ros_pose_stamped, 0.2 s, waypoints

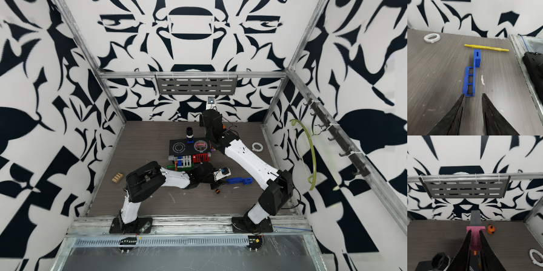R 438 -86 391, 98 2 -19, 2 -100 -1, 14. L 216 -184 72, 12 -86 -49, -99 -13 -1, 33. Camera -129 -46 891, 63 -2 -77, -1 -100 1
right_pose: {position: {x: 0.4381, y: -0.0864, z: 0.3910}, orientation: {x: -0.772, y: -0.005, z: -0.635, w: 0.011}}
right_gripper: {position: 0.0136}
left_pose: {position: {x: 0.2157, y: -0.1840, z: 0.0717}, orientation: {x: 0.648, y: -0.570, z: 0.383, w: 0.328}}
left_gripper: {position: 0.0327}

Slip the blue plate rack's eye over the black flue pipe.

right_pose: {position: {x: 0.4381, y: -0.0864, z: 0.3910}, orientation: {x: -0.772, y: -0.006, z: -0.635, w: 0.012}}
right_gripper: {position: 0.0000}
left_pose: {position: {x: 0.2157, y: -0.1861, z: 0.0701}, orientation: {x: 0.649, y: -0.569, z: 0.381, w: 0.330}}
left_gripper: {position: 0.0261}
